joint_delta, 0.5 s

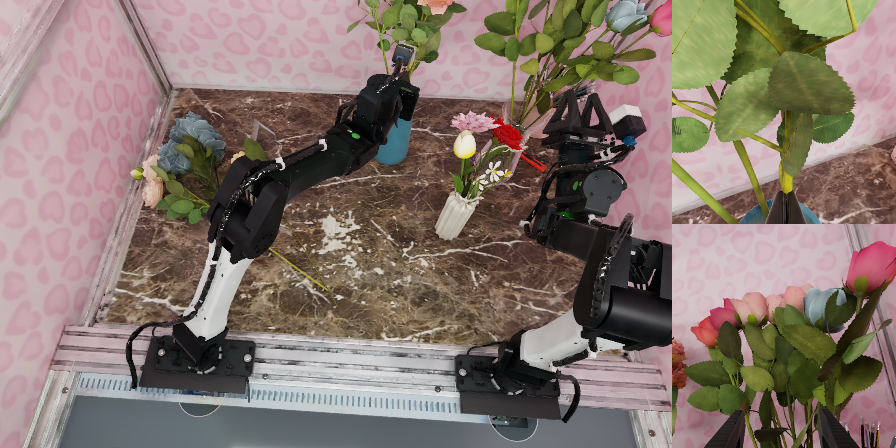R joints -13 92 39 81 -10 20, 427 -372 334, 89 -3 45, 10 -97 -24, 46. L joints -39 129 105 18 -17 1, 548 -74 257, 92 -37 -10, -38 -93 -5, 2. Camera -122 28 871, 46 3 -89, 6 -100 0

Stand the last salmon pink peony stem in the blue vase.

L509516484557530492498
